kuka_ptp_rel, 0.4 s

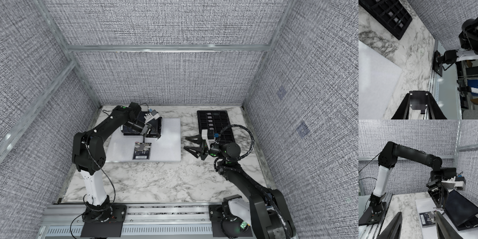R joints 13 65 24 66 -66 24, 226 -96 308, 17 97 16, 99 -17 -2, 45. L joints -16 115 97 -69 63 31, 334 53 204, -22 -87 -45, -65 -22 73, 24. Camera -122 -59 902, 63 0 -78, -1 -100 0

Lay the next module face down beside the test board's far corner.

R: PTP_REL {A1 -0.06, A2 0.00, A3 -0.03, A4 0.00, A5 0.00, A6 0.00}
R: GRIP(45.2)
L: PTP_REL {A1 -0.29, A2 3.62, A3 6.73, A4 -2.27, A5 -11.85, A6 9.62}
L: GRIP(18.9)
